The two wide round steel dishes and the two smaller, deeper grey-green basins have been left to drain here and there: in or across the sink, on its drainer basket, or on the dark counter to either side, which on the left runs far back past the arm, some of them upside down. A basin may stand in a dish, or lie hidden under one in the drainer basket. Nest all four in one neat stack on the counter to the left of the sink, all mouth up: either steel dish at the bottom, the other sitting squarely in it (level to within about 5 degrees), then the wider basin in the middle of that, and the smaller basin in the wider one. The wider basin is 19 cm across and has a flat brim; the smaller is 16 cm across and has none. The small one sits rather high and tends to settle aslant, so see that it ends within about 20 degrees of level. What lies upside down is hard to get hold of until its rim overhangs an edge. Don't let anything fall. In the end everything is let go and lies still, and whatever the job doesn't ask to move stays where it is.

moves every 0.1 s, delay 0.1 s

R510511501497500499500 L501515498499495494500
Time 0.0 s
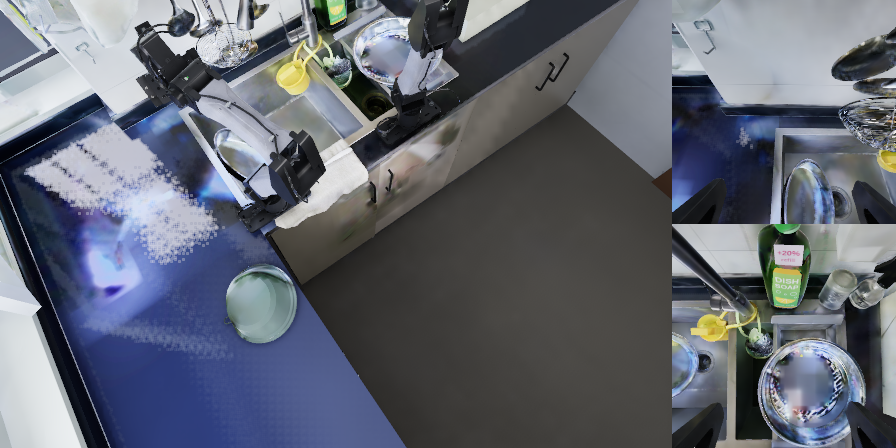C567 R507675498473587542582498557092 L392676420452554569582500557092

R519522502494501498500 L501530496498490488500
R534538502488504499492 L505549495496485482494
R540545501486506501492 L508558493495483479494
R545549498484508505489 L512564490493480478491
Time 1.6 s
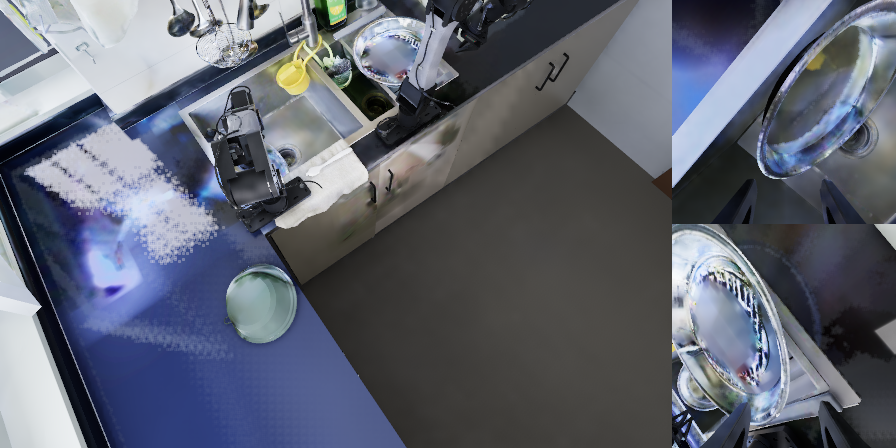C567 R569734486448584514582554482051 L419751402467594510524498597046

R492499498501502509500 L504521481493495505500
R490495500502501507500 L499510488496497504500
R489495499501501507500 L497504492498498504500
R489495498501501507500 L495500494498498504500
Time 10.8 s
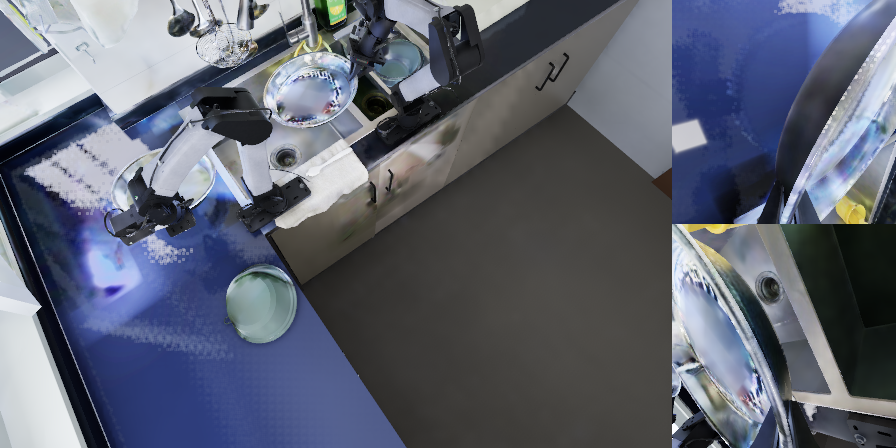C567 R494726452452585479586550510008 L385732353474588540454452575008

R462496501509498512493 L507516494525489500493
R472495511509500511493 L506510508520495501493
R476494518510501511493 L505508517517499502493
R479494522511503511493 L506503520515500501493
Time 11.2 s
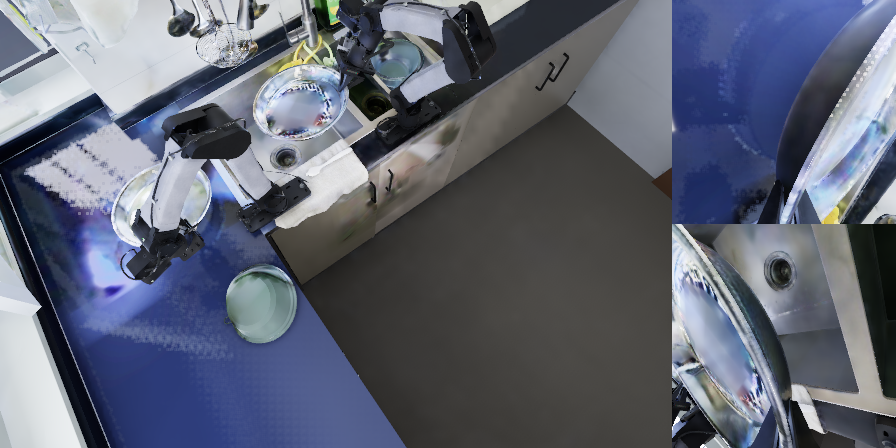C567 R488727445452584475584552513008 L386738345470583547444445561008

R479494522511502511493 L507501520514501501493
R480494522511502511493 L509501521514500500493
R480494522511501511493 L510501522514500499493
R481494521511501510493 L510500522514500499493
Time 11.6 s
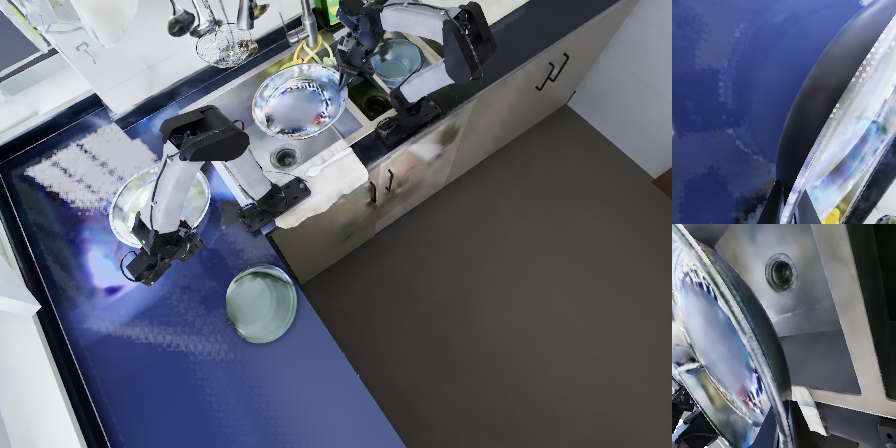C567 R488727446451584476584553512008 L385739344469583547445444562008

R482494519510501509493 L511500522515500499493
R484494517509501508493 L510499521514501499493
R487494515508501507493 L508497519512501499493
R490495513507501506493 L505494516510500500493
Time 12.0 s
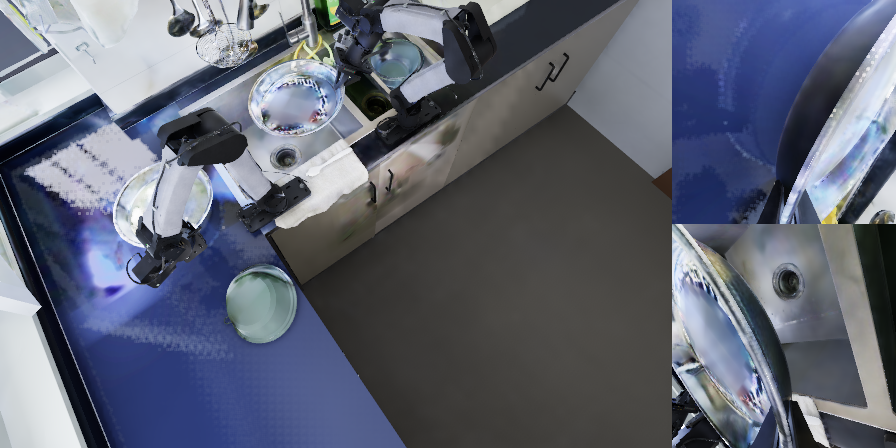C567 R485727448447582479582556514008 L387740346470581551445442560008

R492496510505501504493 L503492514508499500493
R495498507503500502493 L502492511507499500493
R497499504 L501494507505499499493
R499500503 L501496504
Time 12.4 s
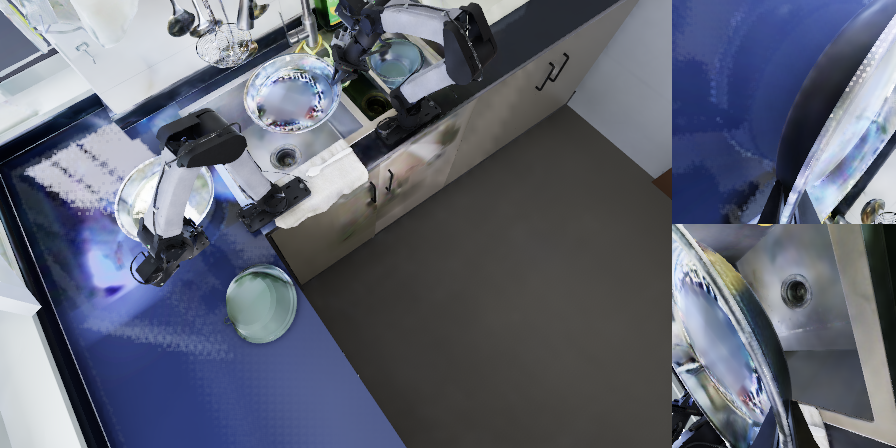C567 R483726450443581483579559516008 L388739350470577556445438556008

L500498501
hold
L499499499
L499500498
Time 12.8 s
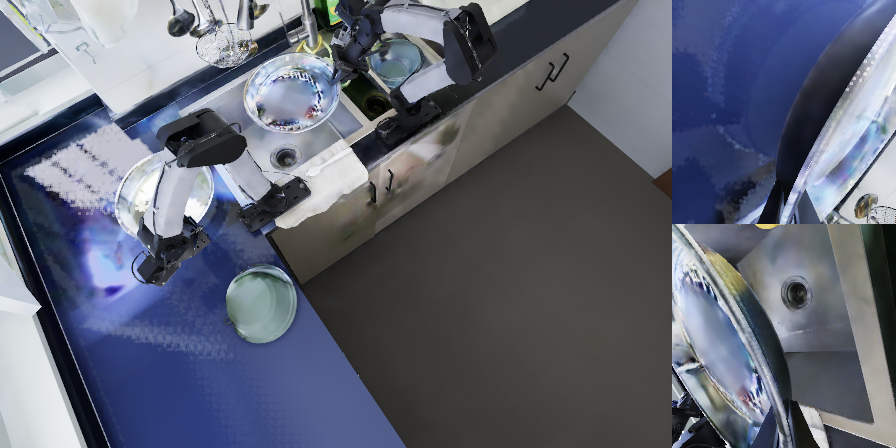C567 R483726450443581483579559516008 L388739350470576558444437554008

L499500498
L499500498
L499500498
L499499498
L499500498
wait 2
L499500498
L500502497
L502504497
L503506496
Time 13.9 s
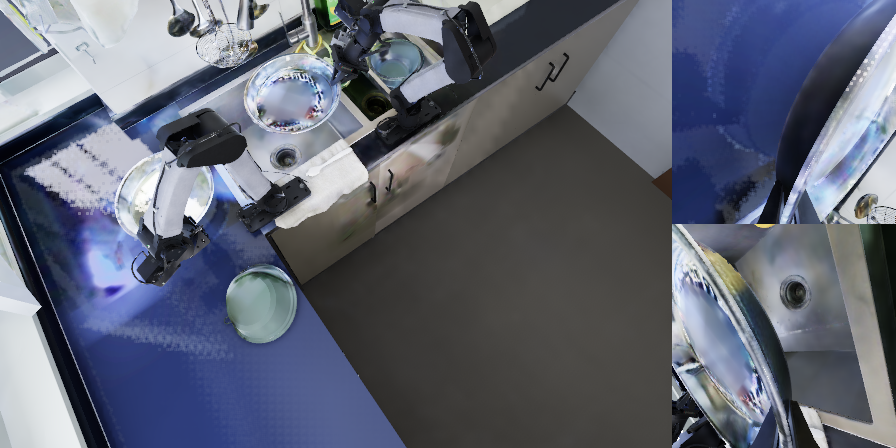C567 R483726450444581483579558516008 L388739350470576558444437554008

L504509495
L504510496
L503512498
L502513498
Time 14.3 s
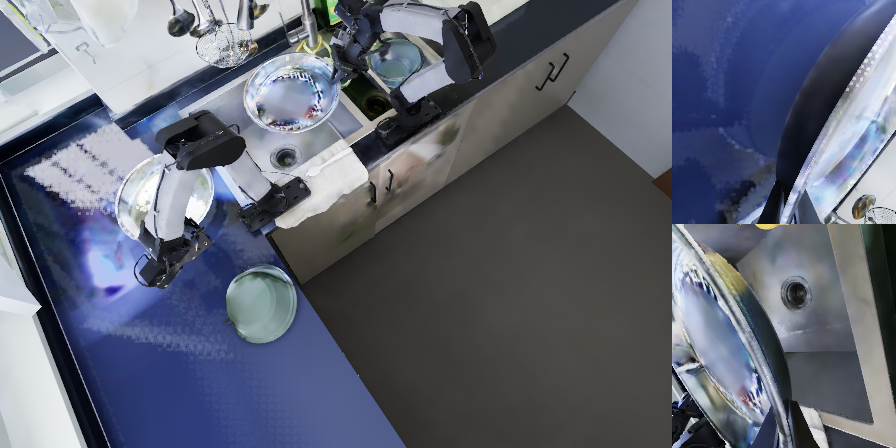C567 R483726451444581483579559517008 L389740349470576558443437553008

L502514499498502501493
L502515499498502502493
L503517499498502501493
L503516500
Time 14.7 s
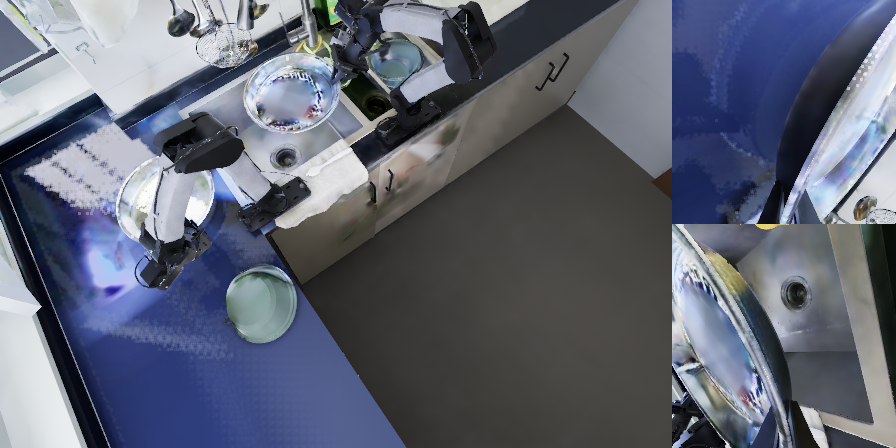C567 R483726451444581483579559517008 L389741349470576558443437553008

L503517500
L503517500498502501493
L503517500
L503517500
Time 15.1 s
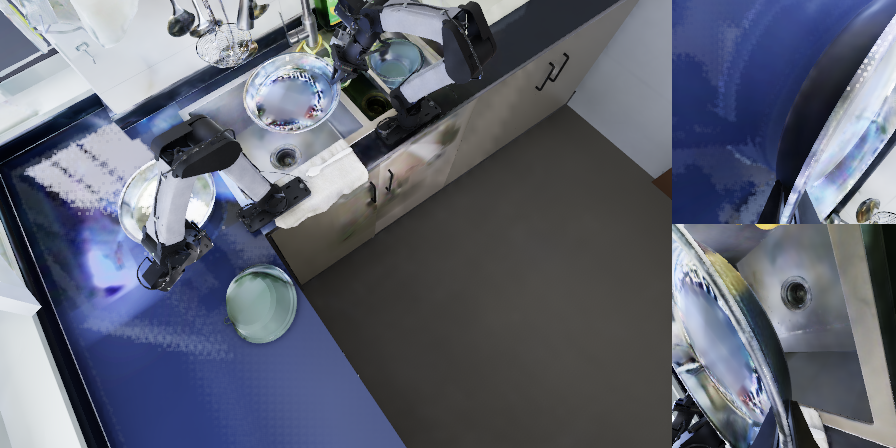C567 R483726451444581483579559517008 L388744349470576558443437553008

L504518501
L505518501
L506518501
L507518501
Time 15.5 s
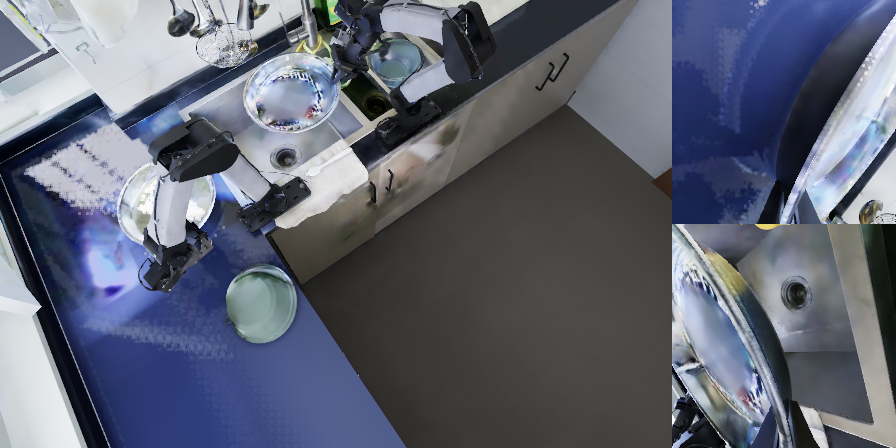C567 R483726451444581483579559517008 L387745349468575558445435553008

L508517501498501498493
L509516501498501497493
L509515501498500496493
L509515502498500496493
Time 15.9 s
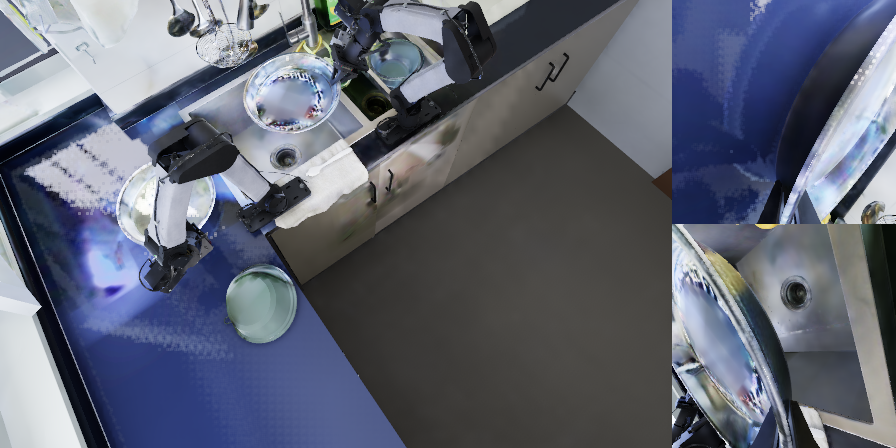C567 R483726451444581483579559517008 L387746349467574558446435553008

L509515502498500496493
L509515501498500496493
L500500500500500500493
L500500500
hold
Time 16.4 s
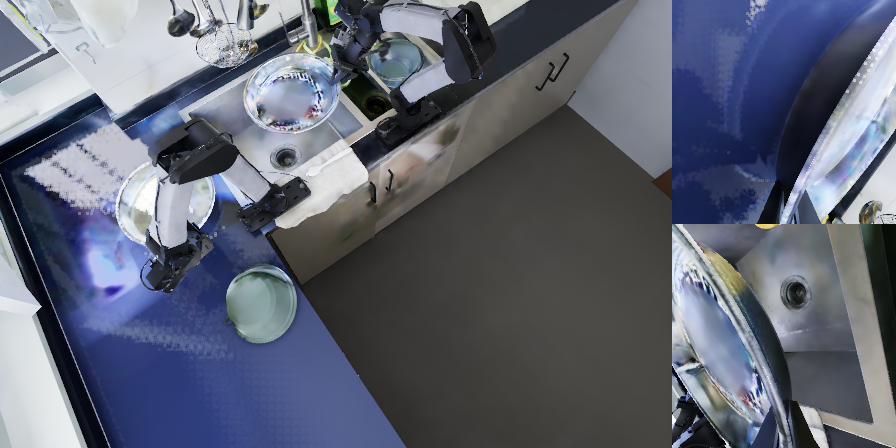C567 R483726451444581483579558517008 L387746349466573559447433552008

hold
L500500500500500500519
L500500500500500500519
L500501500500500500515
hold
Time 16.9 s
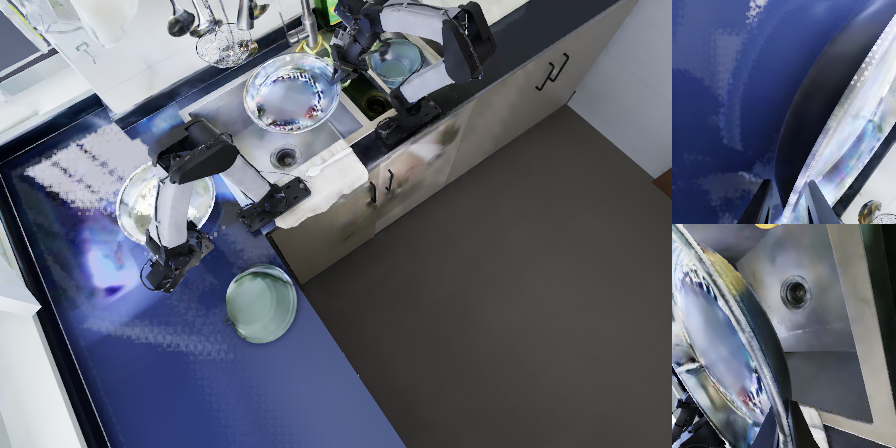C567 R483726451444581483579558517008 L387746349466573559447433552025

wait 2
R486499495495505496493 L507494499501502498500
R472498491489510491493 L513486498502503497500
R455495478484511487493 L519479486498505496506
R445492472482512486493 L521475473493507497506
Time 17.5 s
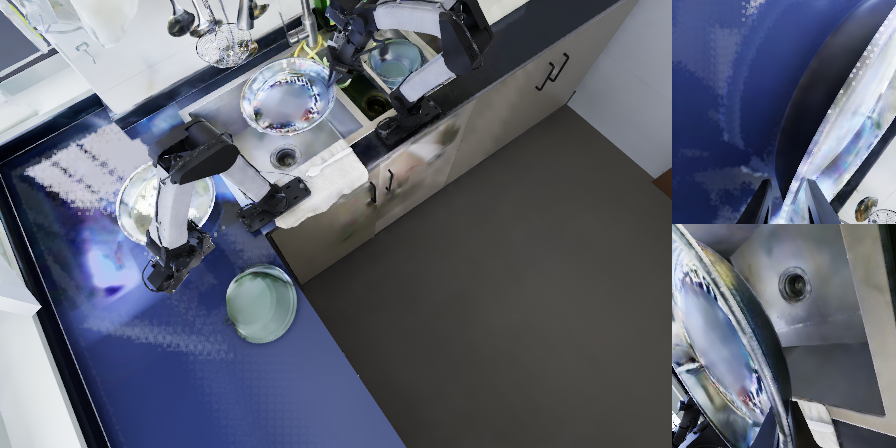C567 R479726447450583477584554512008 L388744349466572560446433550027

R440487465484514487493 L524477452483509496507
R438484461486515489493 L527481439476511494505
R437482460490515492493 L532484431470512489506
R437482460493514494493 L536487428468512485500
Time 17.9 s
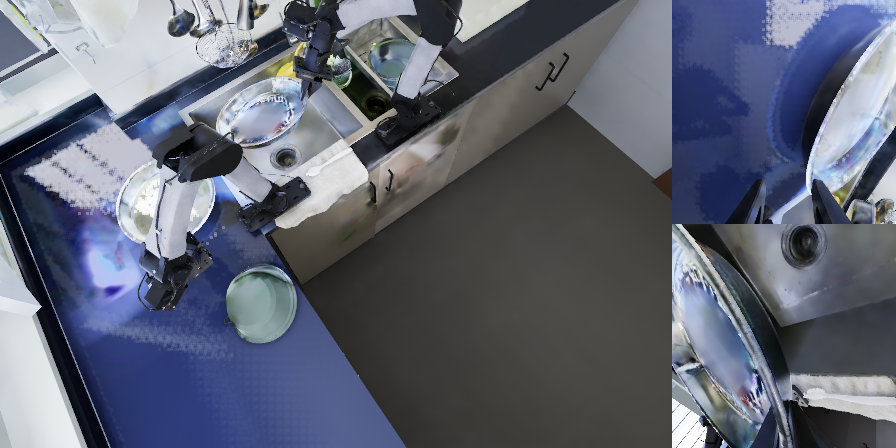C567 R458721431463585463592540499008 L393737330469583546446445564037

R434484463498512498493 L540487428468512482506
R432485464502510501493 L543485427469510480505
R429489466507506506493 L545484428472510480506
R426491467511503509493 L546485430475510480500
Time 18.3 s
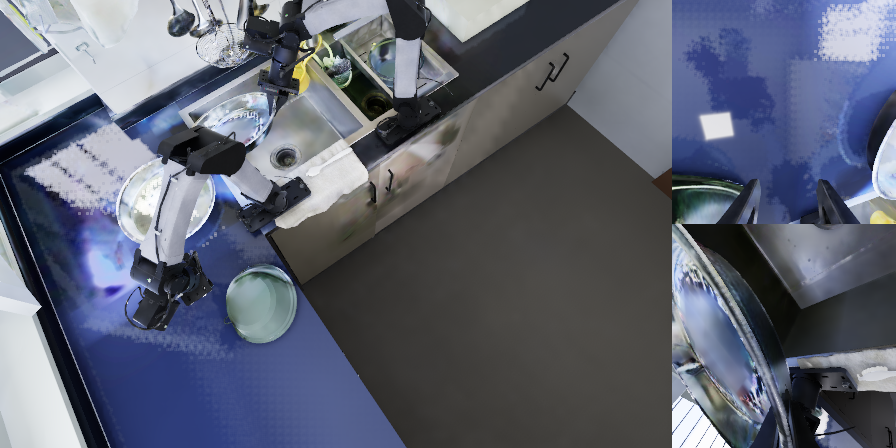C567 R441716417465585462593536495008 L401733310481596522445471578043

R424497468514500513493 L544489439481509482505
R423500468516498515493 L541491448485509484500
R424506465517494518493 L532494462490507488500
R424508463519490520493 L524495472493505491500
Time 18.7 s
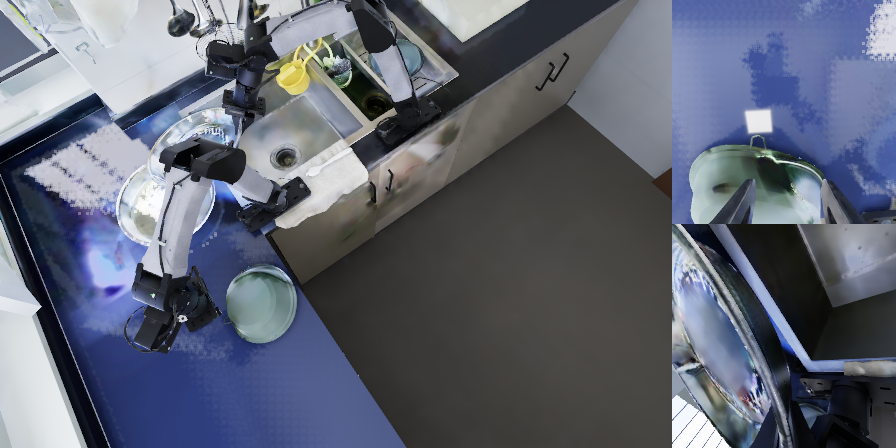C567 R417717401460586468590544506008 L412730291495600505447493584048

R431514464518488521493 L516496482495504493500
R437517465517487522493 L511495488496503494500
R452519474513491519493 L509495491496503495500
R461519482510495516493 L508495491496502495500
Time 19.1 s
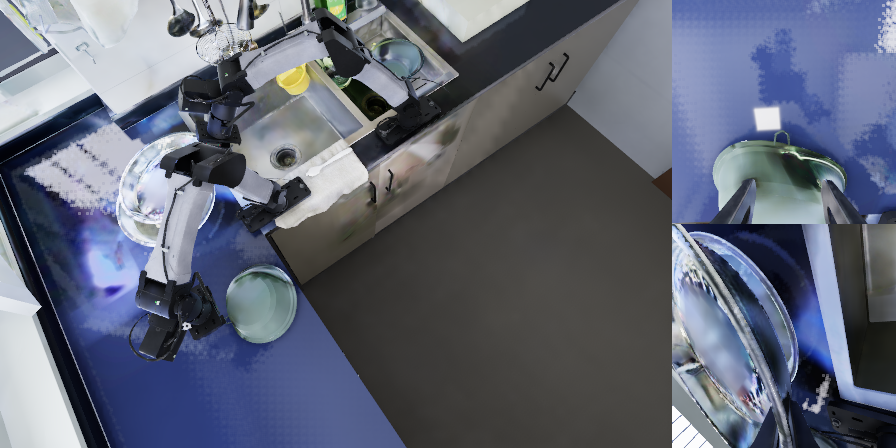C567 R402726386455584470581552525008 L414731289497600503448495585048

R472514493507499512493 L508495491496502496500
R478508500506501511493 L508495491496502496500
R480498503505502511493 L506495492497501496500
R481494503504503511493 L504497495498501497500
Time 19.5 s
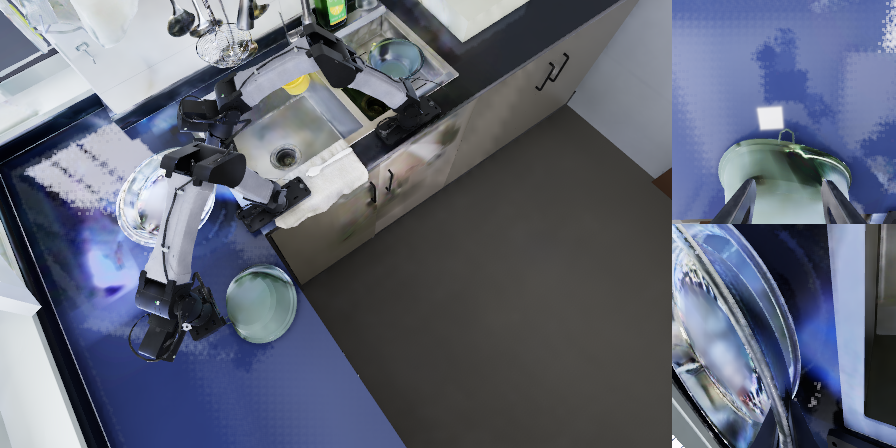C567 R400732384456585470580552530008 L415730288498600502449498586048

R483495503504503510493 L503499498
R484496504504503509493 L502501501
R485496504504503509493 L501501502
R485496504504503508493 L500501502
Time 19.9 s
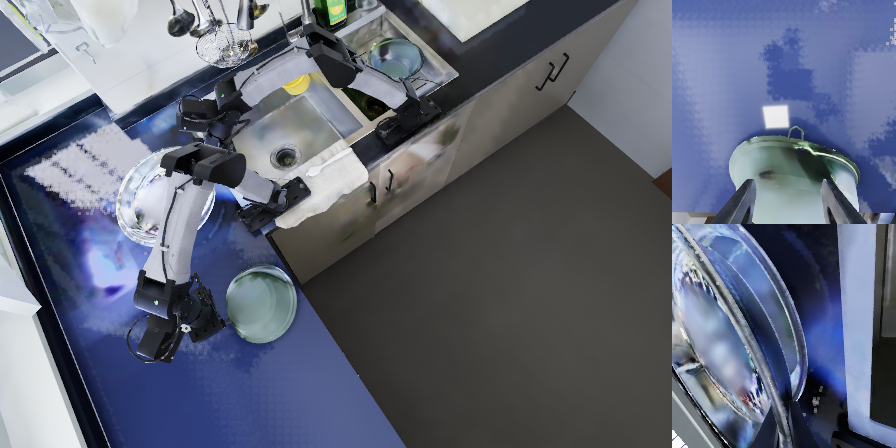C567 R399731384454584471579554530008 L416729286501600500450501586048

R487497503504502508493
R490499502503502506493
R494500500502501504493
R498501500
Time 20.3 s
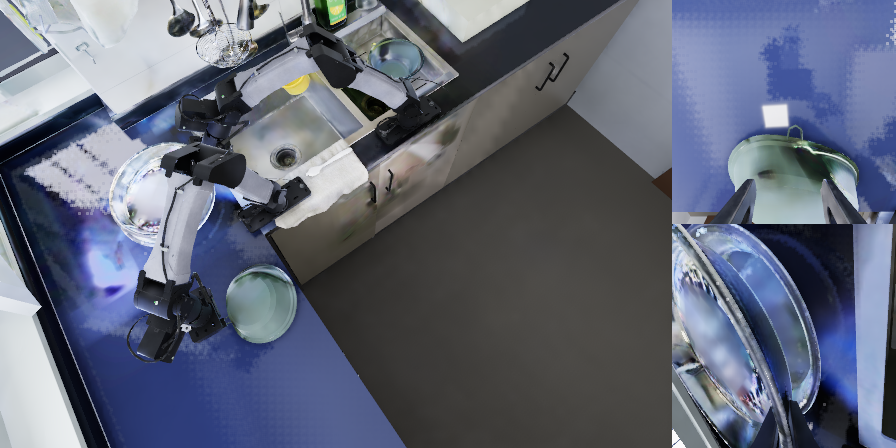C567 R396730385448582474576558530008 L416729287501600500450500586048

hold
hold
hold
hold
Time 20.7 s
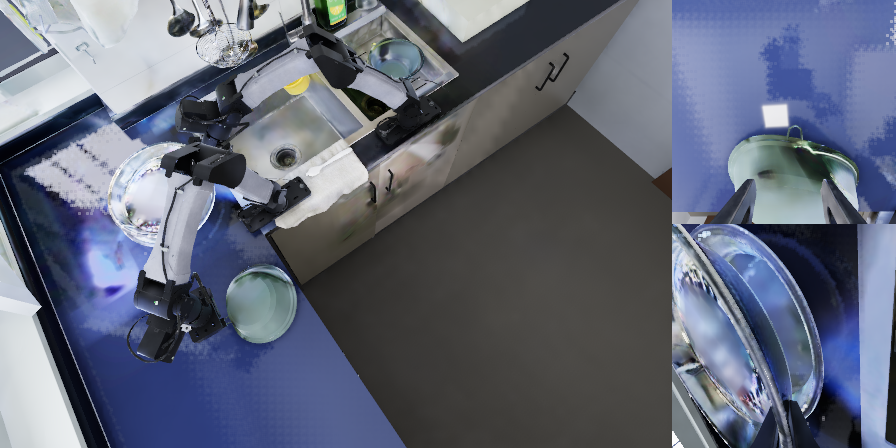C567 R395731385447581475576558530008 L416729287501600500450500586048

hold
R499502498
R498504497
R498507496
R497509495
R496508495
R496508496
R496508498
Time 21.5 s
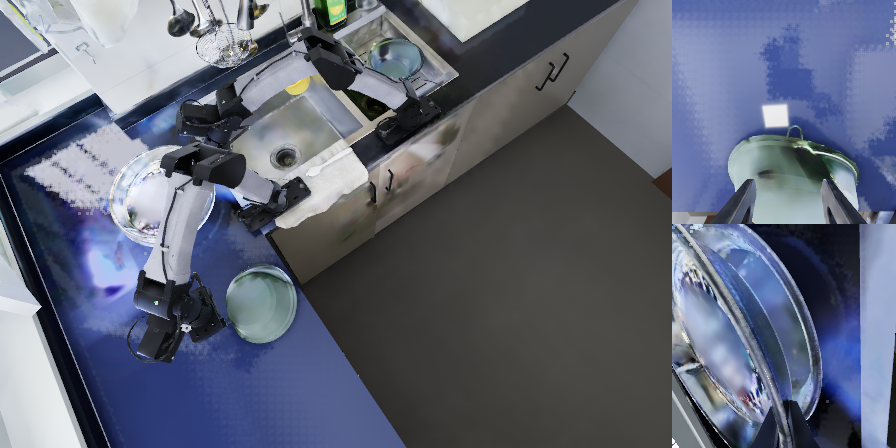C567 R395734384448582475576557531008 L416729287501600500450500586049

R496506499
R497507499
R498510499
R499511500
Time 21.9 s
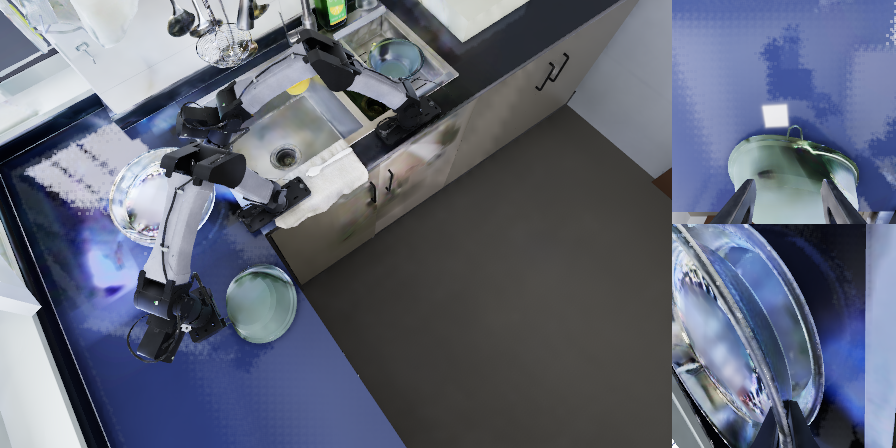C567 R395734383447581474575558531008 L416729287501600500450500586049

R499512500
R499512500
R499511500
R499512500
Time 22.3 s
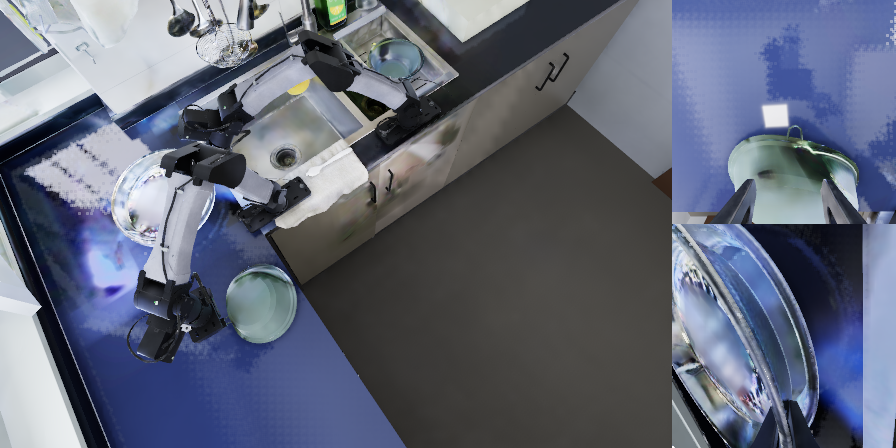C567 R395737383447581474575558531008 L416729287501600500450500586049

R499513500
R499512500
R499513500
R499513500
